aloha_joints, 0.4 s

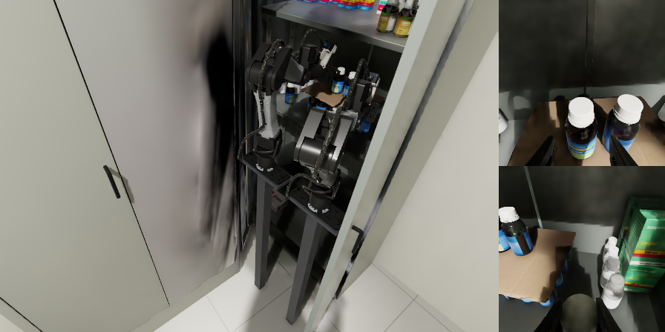R joints 20 52 28 10 9 2, 327 -38 200, 96 17 -24, 18 -98 2, 29. L joints 18 78 44 23 23 4, 426 199 219, 98 -9 -18, -9 -100 0, 49. Camera -564 -450 696, 48 58 -66, 77 -64 0
[0.323, 1.363, 0.763, 0.403, 0.400, 0.079, 0.53, 0.344, 0.906, 0.484, 0.171, 0.164, 0.029, 0.31]

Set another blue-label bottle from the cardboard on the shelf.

[0.321, 1.363, 0.763, 0.403, 0.400, 0.078, 0.54, 0.335, 0.984, 0.278, 0.498, 0.157, 0.026, 0.00]
